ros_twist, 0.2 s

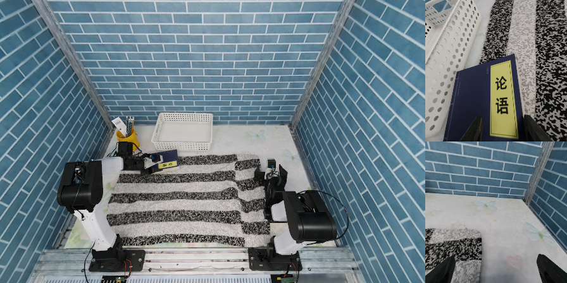R 363 -331 108, 97 -15 -17, -13 -98 14, 92. L 413 210 49, 37 -70 -61, -92 -20 -33, 47. Camera -125 -60 871, 65 0 -76, 0 -100 0

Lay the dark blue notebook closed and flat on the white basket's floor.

right_twist: {linear: {x: 0.000, y: 0.000, z: 0.000}, angular: {x: 0.00, y: 0.00, z: 0.00}}
right_gripper: {position: 0.092}
left_twist: {linear: {x: -0.020, y: -0.004, z: -0.004}, angular: {x: 0.00, y: 0.00, z: 0.00}}
left_gripper: {position: 0.047}
